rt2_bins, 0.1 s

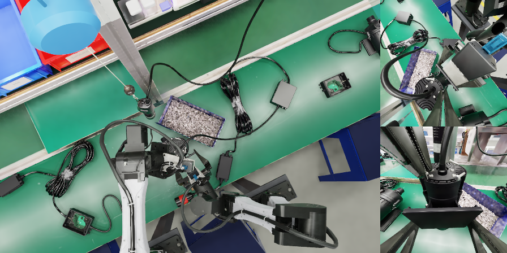R 272 -17 114, 95 10 -29, 11 -99 1, 80. L 292 7 199, -20 -52 -83, -84 53 -13, 2. Camera 286 -40 1087, 9 -4 -100, -43 -90 0

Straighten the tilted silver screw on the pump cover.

0 128 128 128 128 128 128 48 128 128 128 137 125 129 255
